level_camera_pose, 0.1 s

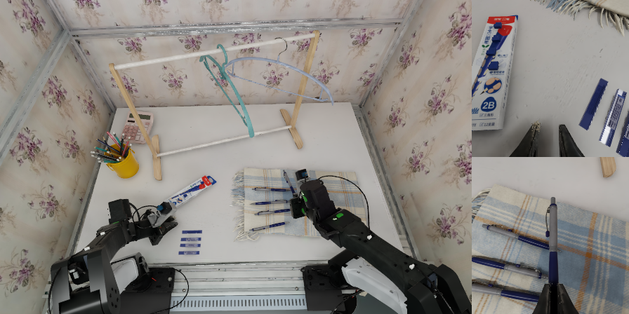R 186 835 377, -21 71 67, 96 2 28, 8. L -239 891 310, 66 63 42, 55 -1 -83, 21. Camera 923, -2 84 54, 100 2 0
R547709344479571567596502528008 L440723327566563542555499417021

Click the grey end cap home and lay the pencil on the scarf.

R559715346501571570600499500000 L440723327566563542555499417022
